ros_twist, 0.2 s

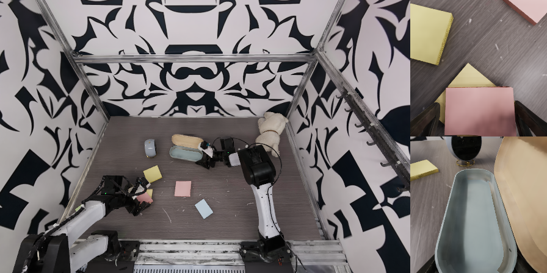R 448 -27 12, 21 89 -40, 97 -23 -1, 74. L 213 234 23, 38 -40 -83, -72 -69 -1, 89. Camera -118 -66 901, 62 1 -78, 1 -100 0

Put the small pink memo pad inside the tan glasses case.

right_twist: {linear: {x: 0.000, y: 0.000, z: 0.000}, angular: {x: 0.00, y: 0.00, z: 0.00}}
right_gripper: {position: 0.033}
left_twist: {linear: {x: 0.002, y: 0.003, z: -0.004}, angular: {x: 0.00, y: -0.02, z: 0.00}}
left_gripper: {position: 0.090}
